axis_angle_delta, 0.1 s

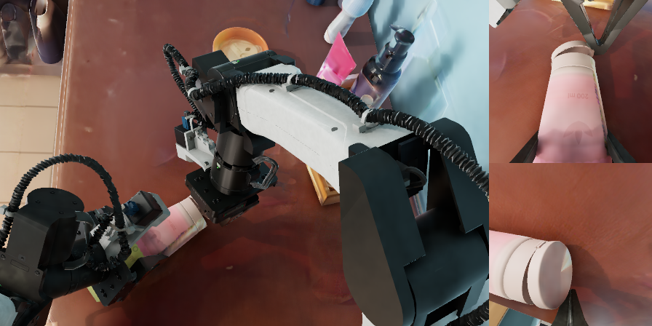R 287 -84 36, -20 4 -98, 51 -85 -14, 0. L 260 17 17, 43 -70 -57, -85 -53 0, 55. Camera 7 6 699, 48 -17 -86, -8 -99 15

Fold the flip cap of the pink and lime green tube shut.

right position: 0.0 1.8 0.1; rotation: 0.87 -0.46 -0.16 3.6
left position: 0.1 0.2 -0.1; rotation: 0.55 0.14 0.83 0.8; gripper: 4.4
